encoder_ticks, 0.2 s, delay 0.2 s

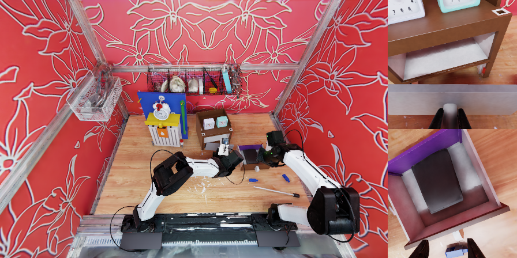R joints 2 71 49 -46 -1 25, 276 -298 114, 37 1 -93, -38 -91 -17, 42. L joints -63 122 80 -3 -53 -33, 350 -81 104, 90 0 -43, -5 -99 -10, 14. Camera -153 63 862, 66 0 -75, -1 -100 -1
2068,2859,2610,1526,2039,2334,42,1330,3438,2957,2008,1443,1673,14

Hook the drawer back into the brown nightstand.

2081,2722,2440,1638,2046,2093,42,1329,3520,2972,2173,1402,1657,0
